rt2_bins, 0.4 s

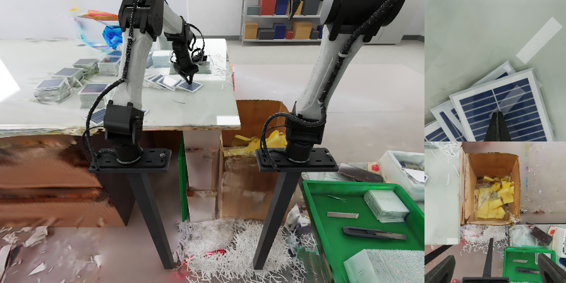R 272 -272 1104, 47 -1 -88, 1 -100 1, 92. L 498 105 804, 26 -13 -96, -74 -67 -11, 0. Camera -413 4 1205, 77 0 -64, 0 -100 0

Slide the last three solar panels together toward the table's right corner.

0 128 128 128 128 128 128 3 100 119 127 138 136 129 255
